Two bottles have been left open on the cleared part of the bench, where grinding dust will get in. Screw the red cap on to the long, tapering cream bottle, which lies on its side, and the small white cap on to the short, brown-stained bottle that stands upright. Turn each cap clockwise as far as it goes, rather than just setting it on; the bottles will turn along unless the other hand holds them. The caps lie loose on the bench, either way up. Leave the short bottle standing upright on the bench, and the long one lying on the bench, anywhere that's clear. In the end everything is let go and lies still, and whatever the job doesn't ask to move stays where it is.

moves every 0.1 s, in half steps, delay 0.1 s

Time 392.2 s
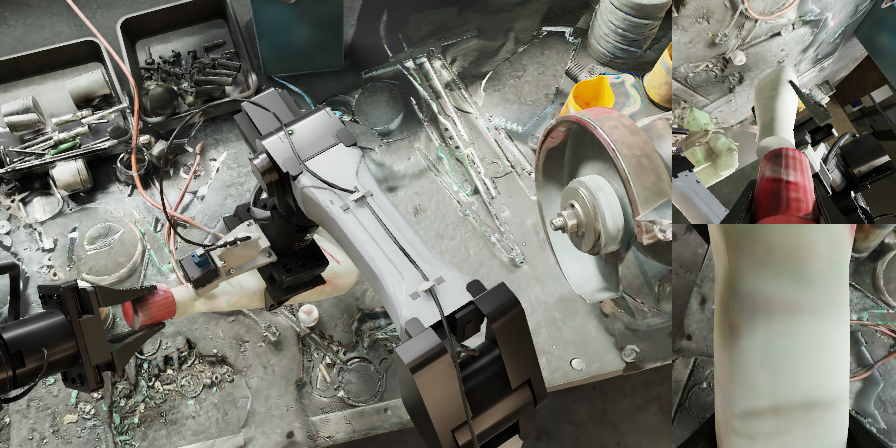C568 R476695310463589473446503584069 L455672295571553547477454586036

R488492491497498505490 L511532488490502498490
R487492493499498506490 L509532488490504498490
R487492493499498506490 L509532486492504498490
R488490491499498506490 L511524488494504499490
R491492492 L510514490497504497490
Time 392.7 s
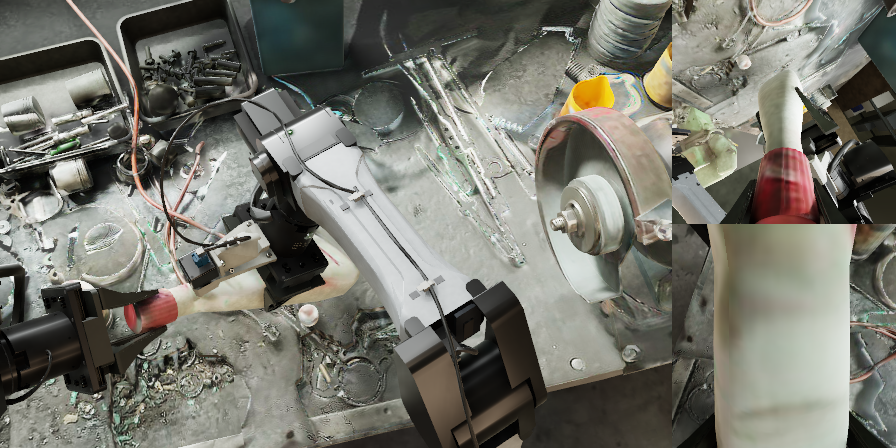C568 R474695308461587470444503583069 L456675295571554546477456587036

R505498505 L504510491
R505496505 L504508491
R503496505 L504508491
R503496503 L504508493
R503496503 L502506492
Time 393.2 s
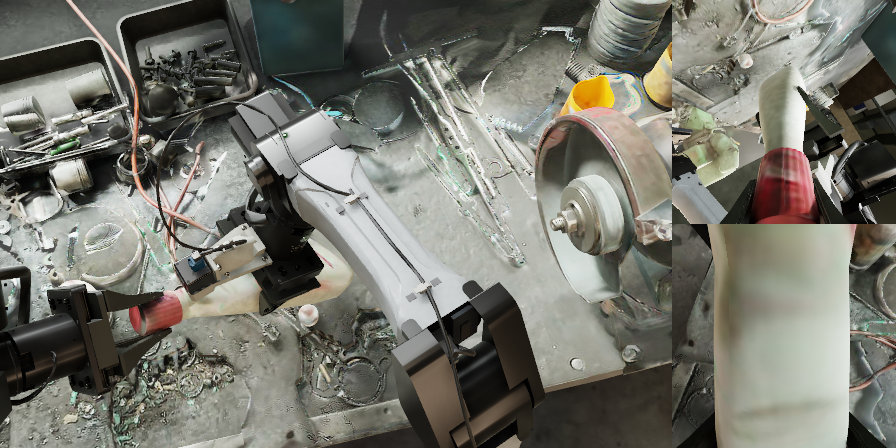C568 R474695308461588471444503582069 L456675294571554545477456587036

R502496502 L501504494
R502496502 L501504494
R502496502 L501504494
R502496502 L508508500
R502496502 L516512503
R500496502 L518514504
R496494499 L520516504
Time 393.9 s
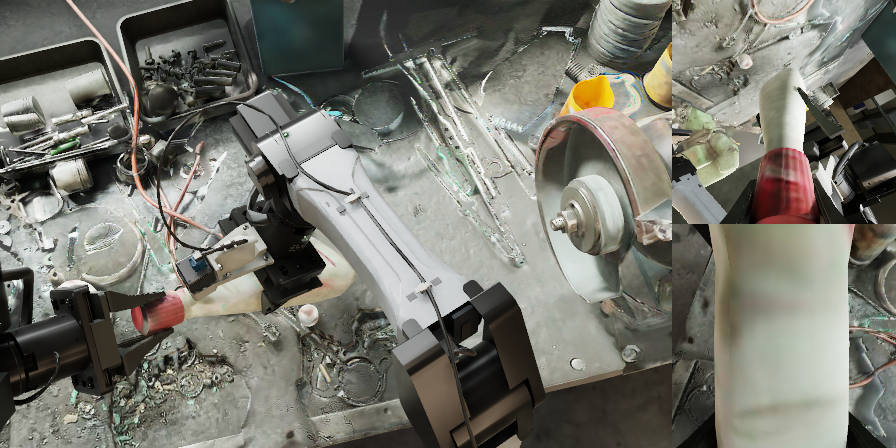C568 R475695309462588472444503583069 L456676295571553546477456587036

R495494497 L522518505494502501490
R491492494 L523520505494502501490
R490492492 L525520505492502498490
R484492488497500505490 L522520501492502498490
R483490486494500507490 L519518498492502500490
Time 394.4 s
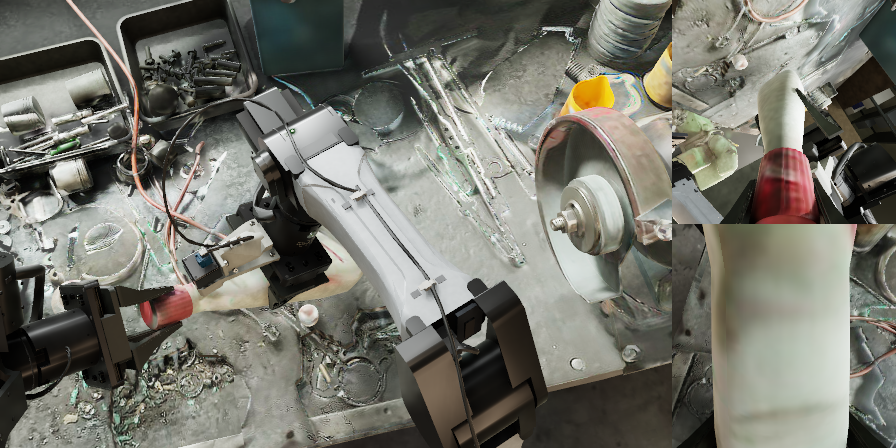C568 R477696310464590473445503584069 L458677297571553547477455586036

R479488483494498509490 L515518497492502500490
R477488483494498509490 L515516497512518513490
R477488483494500509490 L515516497533532526490
R477488483494500509490 L515516497550544535490
R477488483494500511490 L515516497559550541490
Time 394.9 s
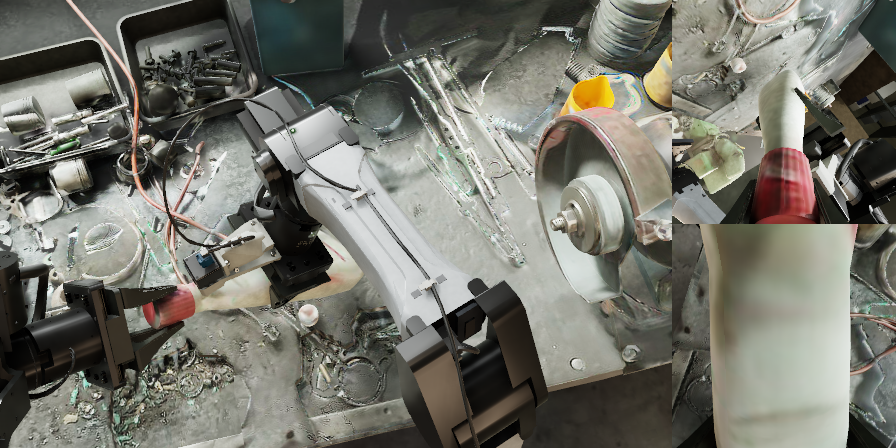C568 R478696311465590474445503584069 L459677297571553547485447583036

R477488483494500509490 L513516497564554544490
R479488483494500509490 L511514496566554547490
R481490486494500507490 L509514498568554547490
R481490486494502507490 L507512497570554548490
R481490486494502507490 L507512497570554548490
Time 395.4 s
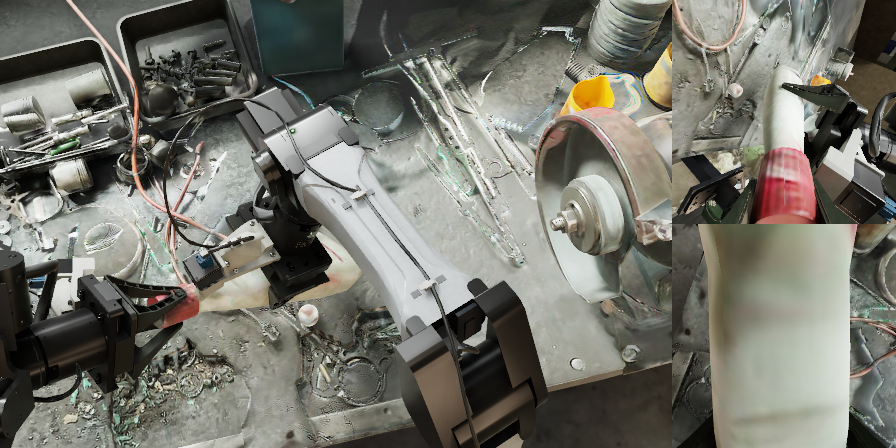C568 R477696310464589473444502583069 L459678297571553546524420555036

R481490486494502507490 L506510499572556548490
R481490486494502507490 L506510499572556548490
R481490486494502507490 L506508499572556548490
R481490486494502507490 L506506499572556546490
R481490486494502507490 L506506499572556546490
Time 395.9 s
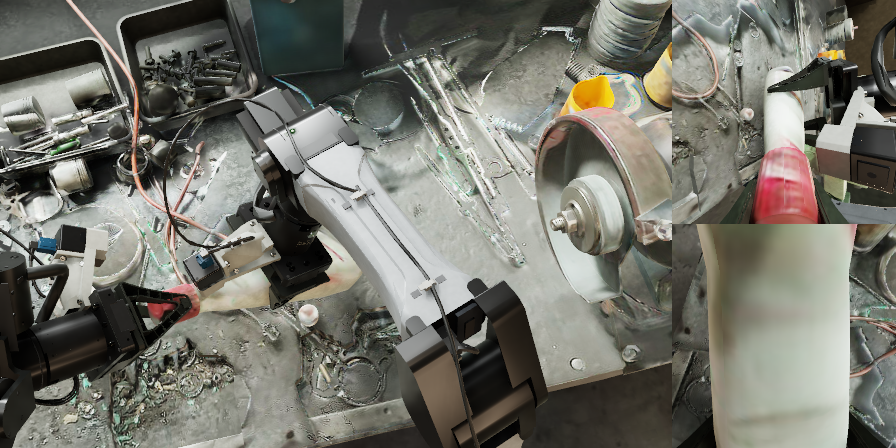C568 R477696310464590474444502583069 L459679297571554546557418508036

R481488486494502509490 L506506499574556546490
R479488485494502509490 L508504500574558546490
R479488485492502509490 L508502500576560547490
R479488483492502509490 L508502500578560547490
R479488483492502509490 L508500500578560547490
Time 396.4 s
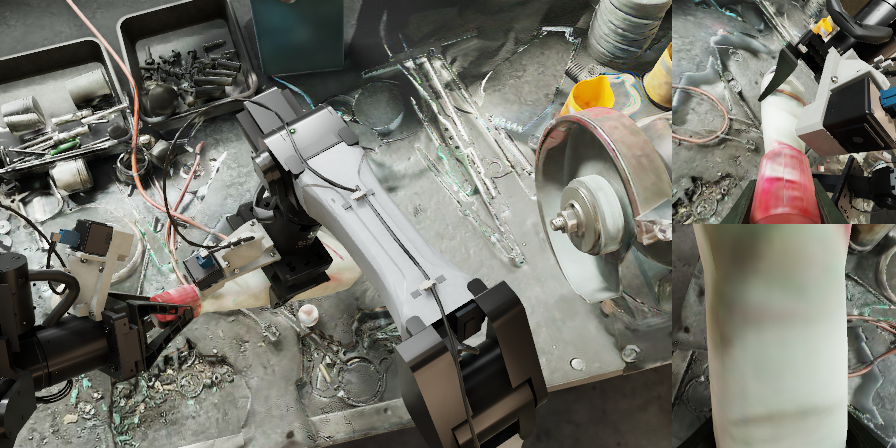C568 R478696310465590474444502583069 L458679297570554546571442460036

R479488485492502509490 L508500500578562547490
R481490484494500507490 L500500500500500500490
R483490482494498507490 L500500500500500500490
R483490482494498507490 L502498500495496497490
R483490482494498507490
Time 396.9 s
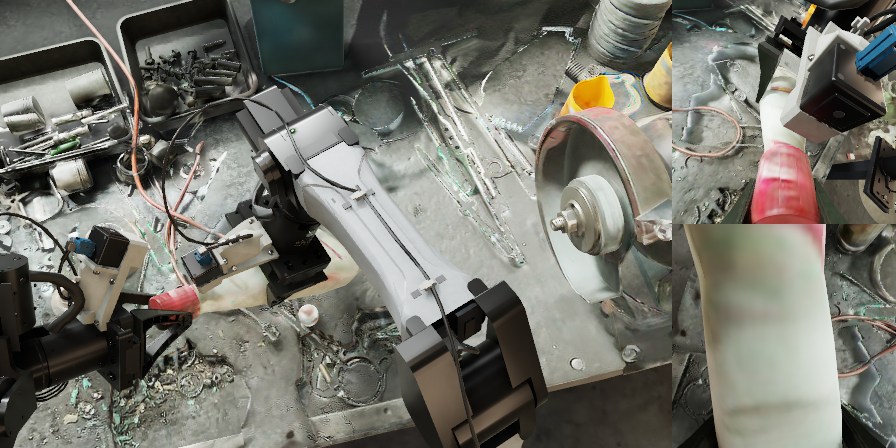C568 R477696311463590475446502584068 L458680297570555546571457444036

R483490482494498507490
R483490482494498507490 L498496500
R483490482494498507490 L495492497
R483490482494498507490 L491490494
R483490482494498507490 L489488494
R484490486494498507490 L487484495
R490492490496498507490 L489484496
R491492494499498506490 L488484497
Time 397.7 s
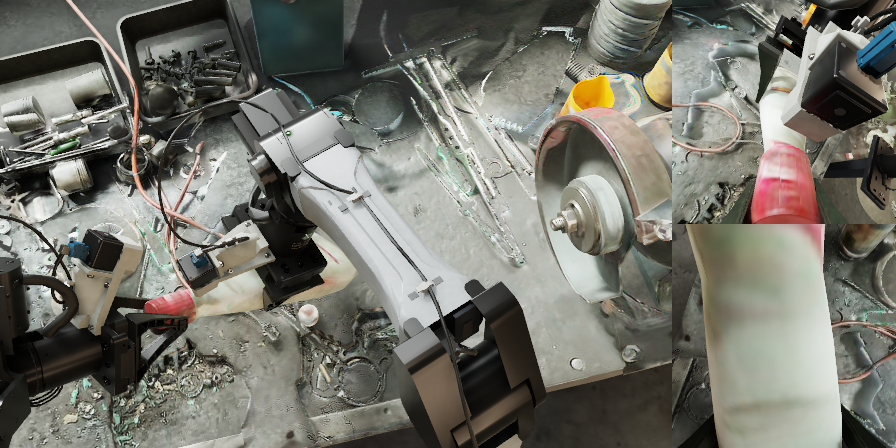C568 R476695309463589473446503584068 L457680296570556545571456445036

R495494497 L486480499
R498496498 L486480499
L485478501506502501490
R503498503 L485476501506502501490
R507500504 L485476501506502501490
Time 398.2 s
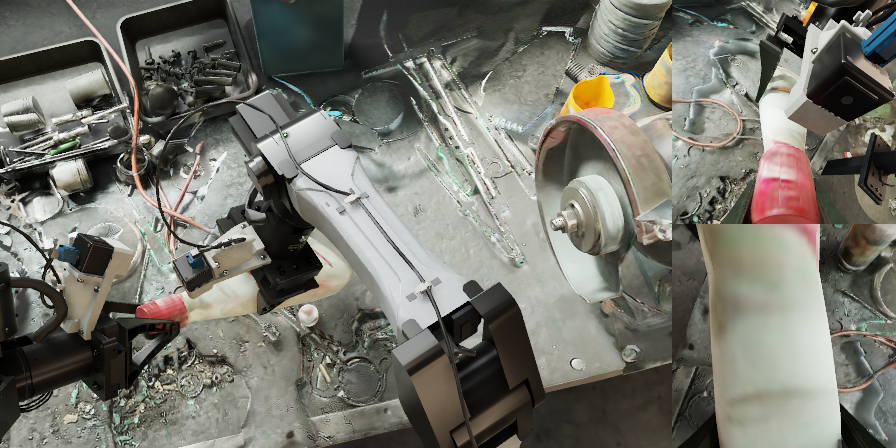C568 R474695308460587470445503584068 L455679295570556545571455446036

R509502506 L485474501508500502490
R510502508505498495490 L484472501508500502490
R512502509505498495490 L485474501508500502490
R512504511505500495490 L489474504510502502490
R512504513507500495490 L489476504510500502490
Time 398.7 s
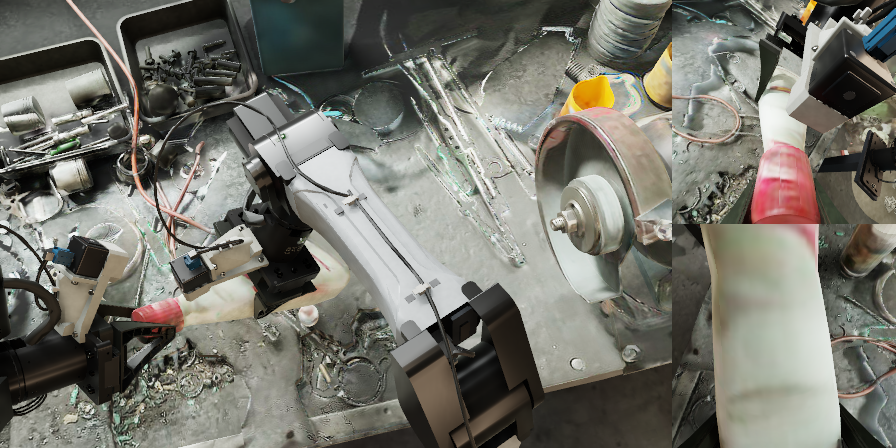C568 R473694307459586469445505584068 L454679293570556544570454446036

R510504512507498495490 L489476506510500502490
R510506510507498495490 L489476506510500502490
R508506510505498495490 L489478506510500502490
R508506510505498495490 L491478506508500502490
R510508510505498495490 L491480506508500502490
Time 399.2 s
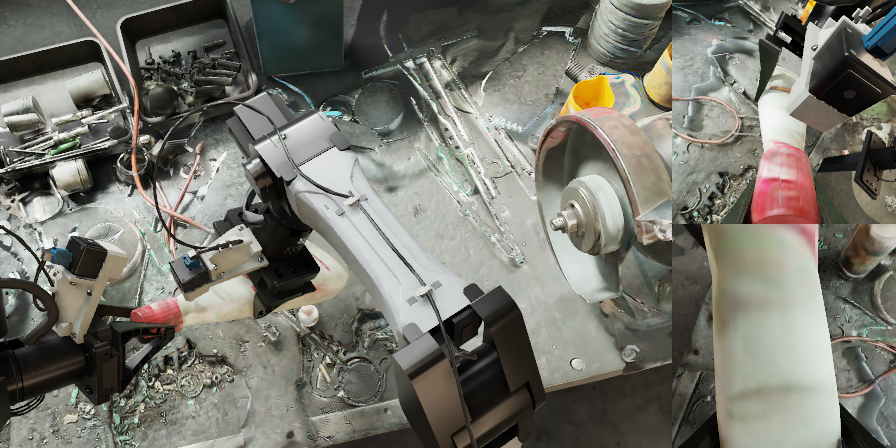C568 R473693307459586469445504584068 L454678293571556543570454445036

R510510510505498495490 L492482507508500502490
R512510511505498495490 L492484507508500502490
R512512511506498493490 L492484507508498502490
R512512511506498493490 L492484507508498502490
R512512511506498493490 L492484507506498501537
R512512511505498495490 L493486505506498501537
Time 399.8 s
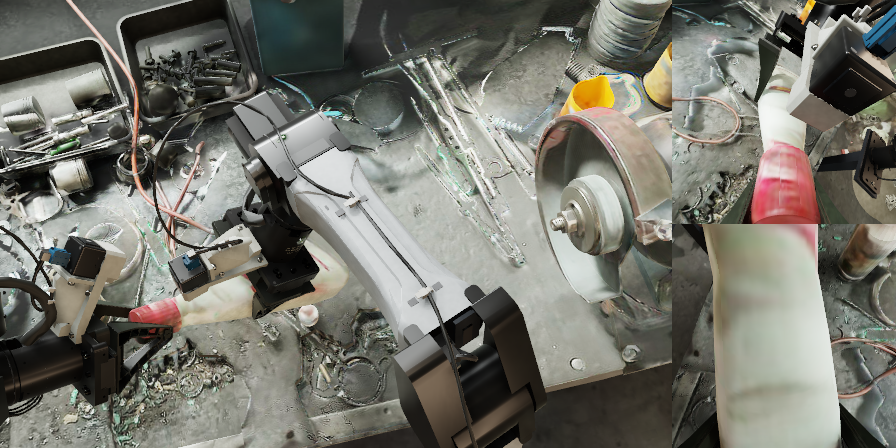C568 R473693307459586469445503584068 L454678293571556543570454445039

R510512510503498495490 L494484507508498502529
R504508501 L498484508508500502500
R499506496 L500488508
R497504495 L500494508
R495504495 L490490498
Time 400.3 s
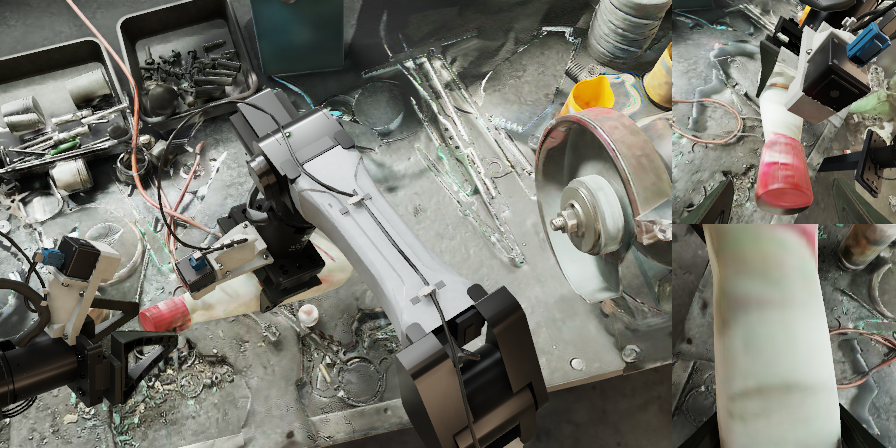C568 R475694309461588472444501583068 L453676293570555544570456444071

R495504497 L478482489
R495504497 L469476483
R495504497 L470472479
R515518517499502494490 L467478481506502499521
R534530540504502489490 L461484479511502498520
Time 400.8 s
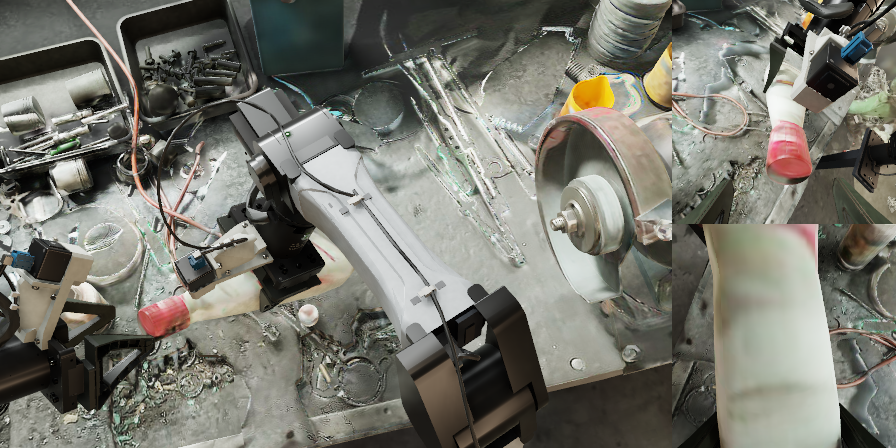C568 R475694309461588473444501583068 L447673291569556546571456446077

R543538546505500485490 L465490482511502498509
R555546557509498477490 L465512491518502500500
R558546562512496472490 L466532497527502500500
R561546568515494470490 L464558496529500498500
R567548572517494469490 L467576491524500495500
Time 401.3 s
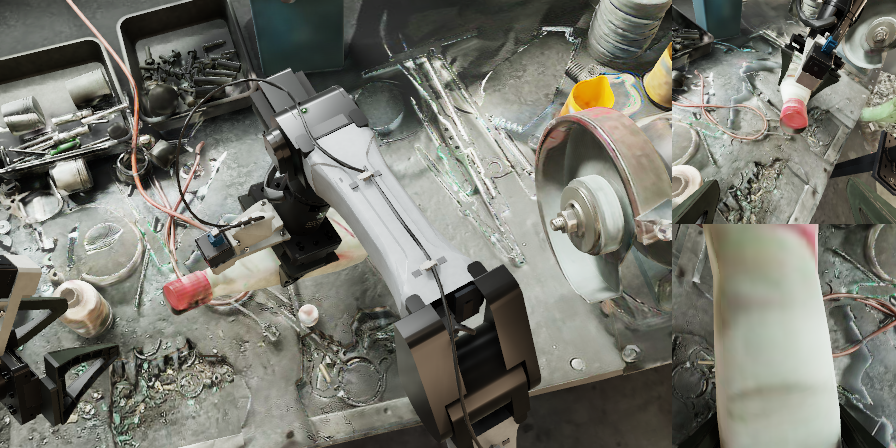C568 R481698319467592478446501584068 L437672291567549556574466442091

R569550570517494467490 L467576491522498494500
R571550570516494465490 L470574489522498494500
R570548572516494465490 L470574489520498492500
R573548571516494465490 L470578487519500490500
R573548569514494464490 L470584487517500487500
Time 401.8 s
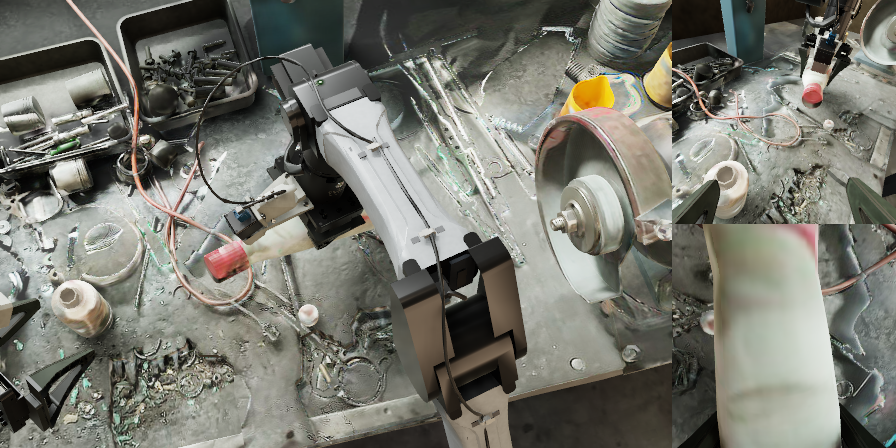C568 R491704333483598489446500584068 L427682293562535570578484439091

R570548564513494466490 L470590487517500487500
R567550561513494468490 L468592485519498486500
R557546549510494472490 L477584483514500484500
R545542538509494475490 L484586480507500479500
R537540528506496481490 L487578483505500478500
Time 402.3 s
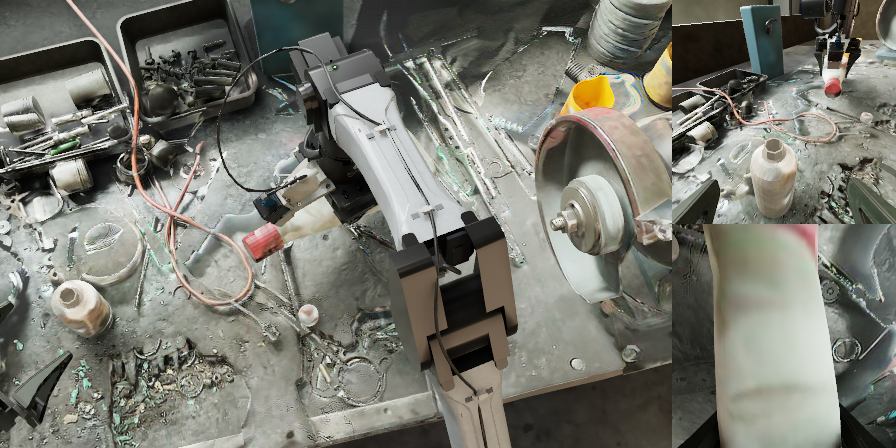C568 R501711344497600496446502584068 L415693296559517579580506440091

R530536521503496484490 L490580481498498473500
R528536512501496486490 L498570479490500469500
R525536507501496488490 L510566482480500469500
R523534505499496487490 L517558485478500471500
R524538495495498487490 L519552490482500478500
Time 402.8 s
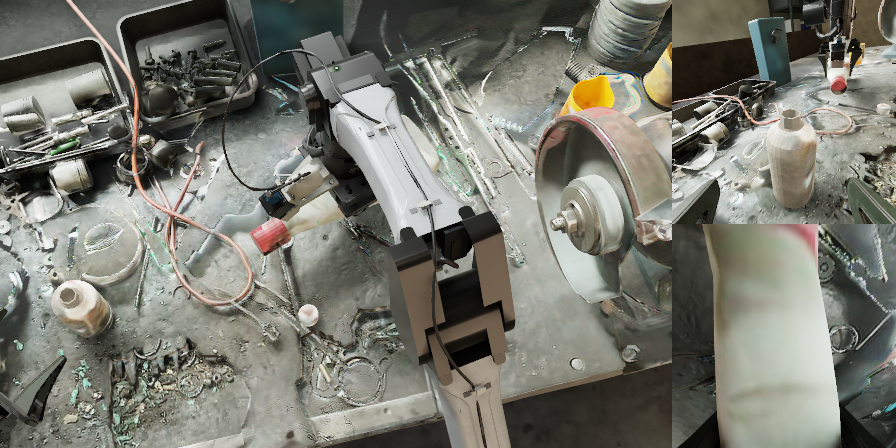C568 R502714348500600500445499584068 L411702296558506581580512441091

R524540493495498487490 L521550490482500480500
R524540493494498489490 L521548490482500480500
R524540491492498488490 L518542492485500484500
R525540489492498488490 L520542494485500484500
R524542491492498488490 L519540496486500487500
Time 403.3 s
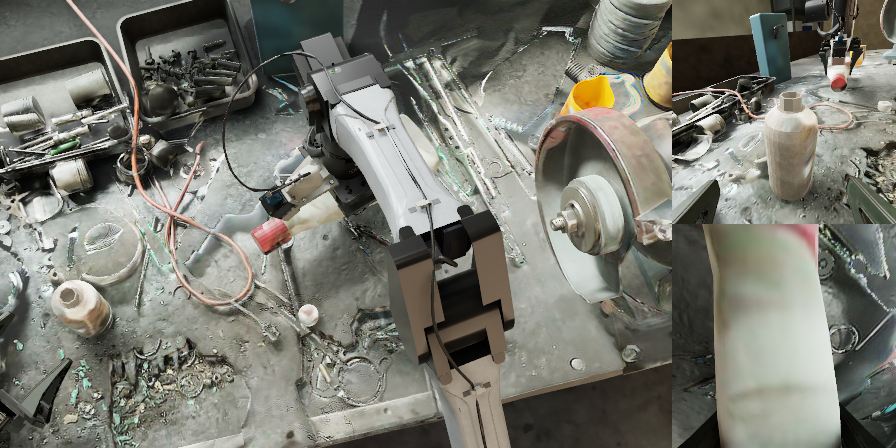C568 R502715349500600501445499584068 L411707297558505581581508442091

R522540490494498489490 L517534496486500487500
R523538489494498489490 L515528497486498487500
R525536489492498488490 L513522497488498489500
R523530489492498488490 L513522497488498489500
R522528490494498489490 L513522497488498489500
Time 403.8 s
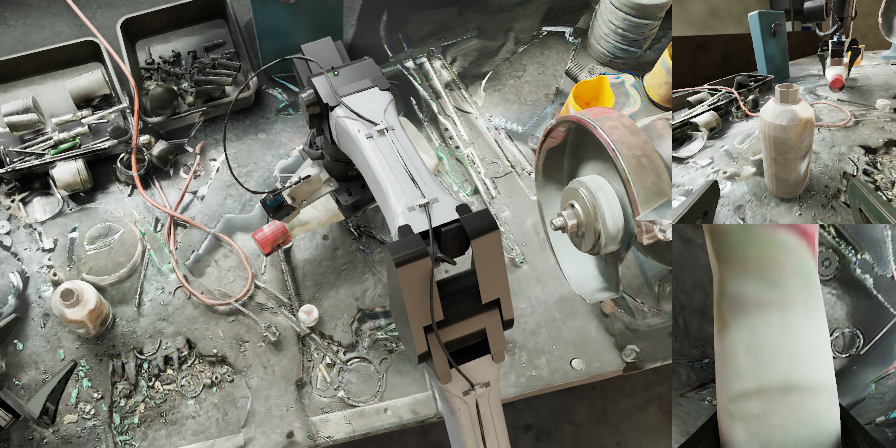C568 R502716348500600501445499584068 L412709296559505581580507441091

R522528492494498489490 L513522497488498489500
R521526490494498491490 L509518496490498492500
R516520493495498493490 L505512495493498494500
R509510496 L505508495495498497500
L505506497
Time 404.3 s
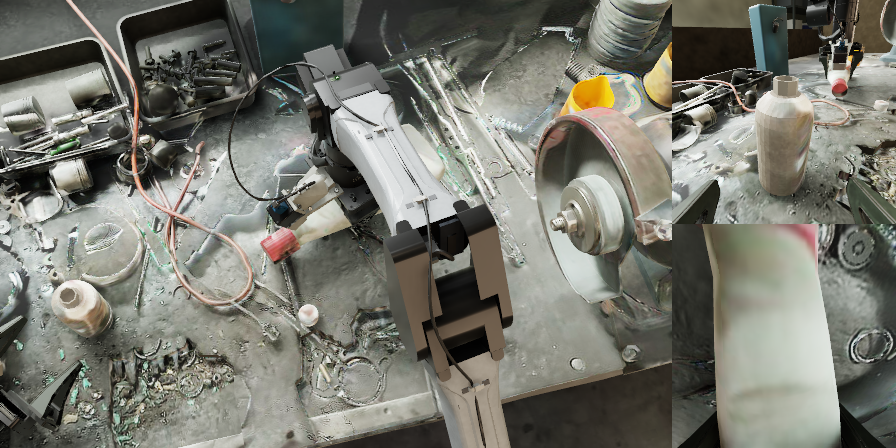C568 R505720347505600498445504583068 L413711296559506581581502441091

L502504498
hold
hold
hold
hold
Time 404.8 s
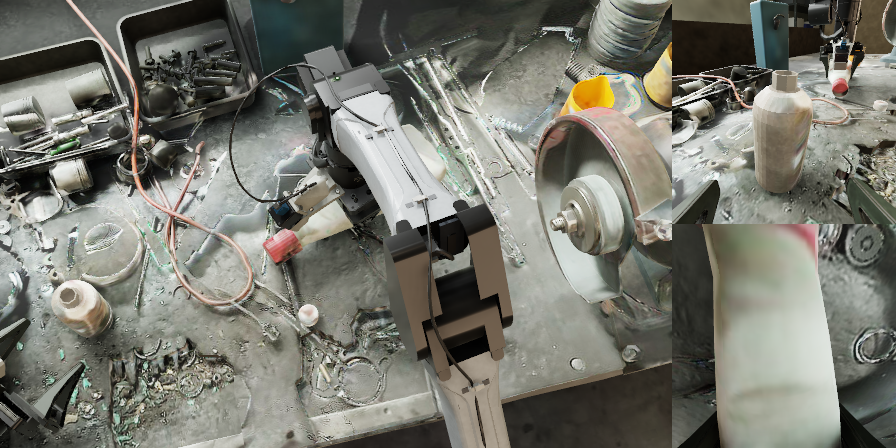C568 R505720347506600498444505583068 L413712296558507581581500442091

hold
R498502502
R498506502
R500506500
R500508498
R500506498
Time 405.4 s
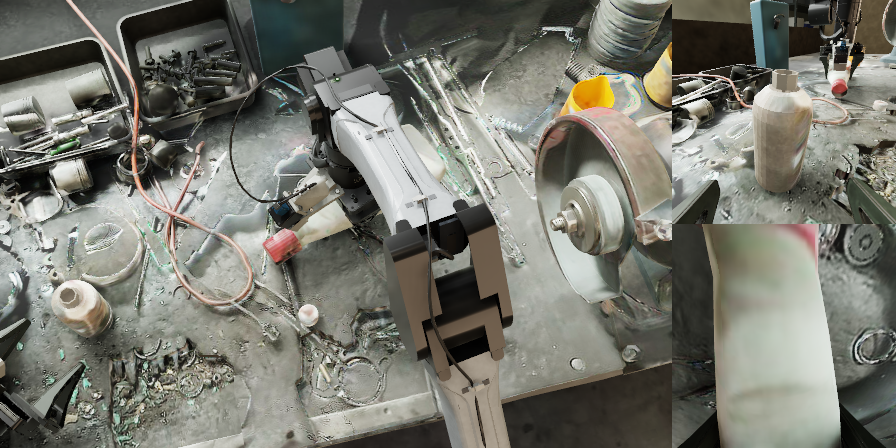C568 R505720347505600498444504583068 L413712296558507581581499442091

hold
R498502500500500500525
R498500500500500500525
R500500500500500500520
hold
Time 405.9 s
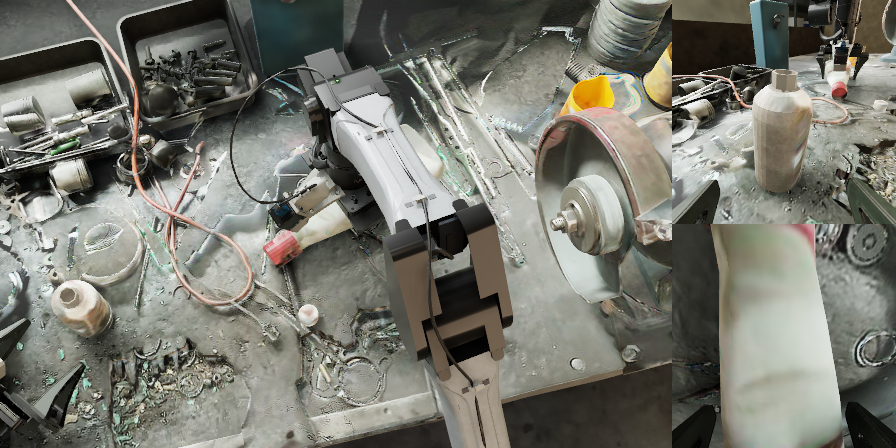C568 R505721347505600498444504583091 L413712296558507581581500442091

hold
hold
R498484500
R498466500
R495450503
R491436512
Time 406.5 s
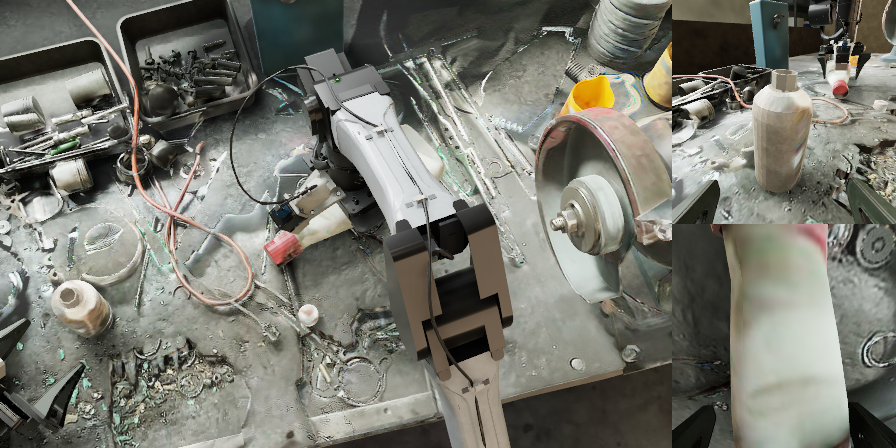C568 R506719346506600496444507583091 L413712296558507581581500442091

R489430506505502503460
R486426499505504503460
R480446471505514503478
R472462449509524504500
R469466436507526504500
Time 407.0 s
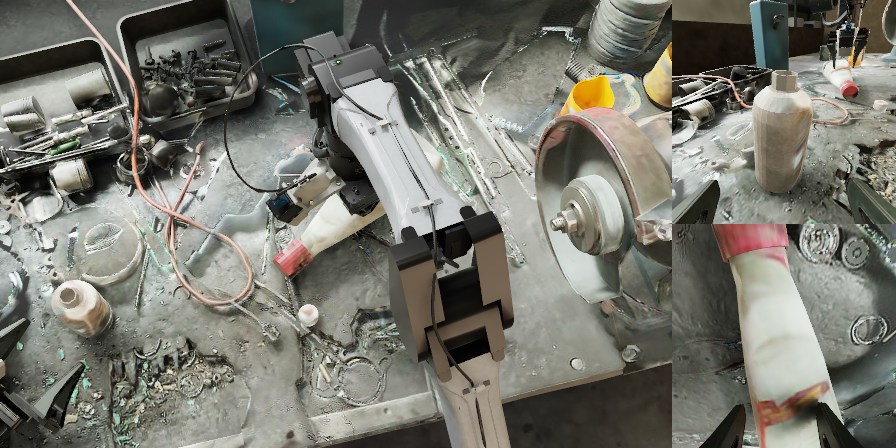C568 R506712344507600495447508584049 L413712296558507581581500442091

R465466427507528506500
R463472427509532506500
R465472425507532508500
R463472423507534508500
R462474420506536509500
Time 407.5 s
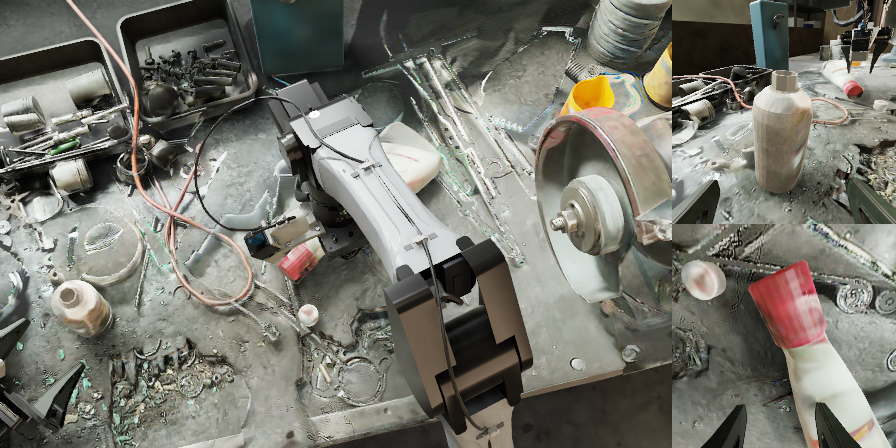C568 R501712329507600495460507591049 L413712296558507581581500442091

R463476423506536509500
R463480427506534509500
R465482435506532509500
R467484442504530509500
R471482453504526511500
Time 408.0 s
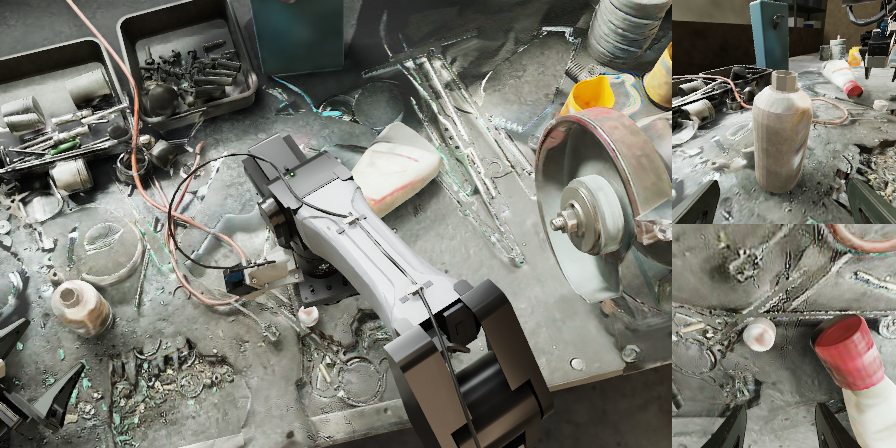C568 R497713314507600496477505597049 L413712296558507581581500442091

R476490468504520511500
R480494479504514509500
R483498486502508509500
R484496488502506509500
R484496488502504509500
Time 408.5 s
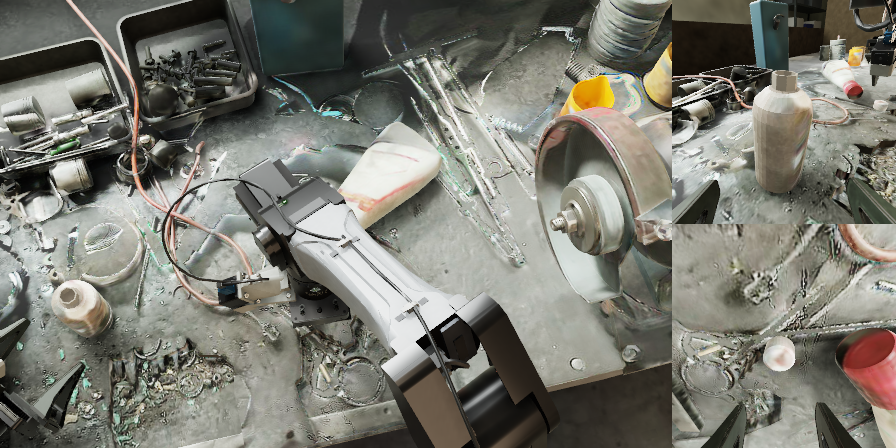C568 R496716310506600497486504599049 L413712296558507581581500442091

R484498488502504509500
R482498488502502509500
R482494488502502509500
R484488490501502506500
R483486492501502506500
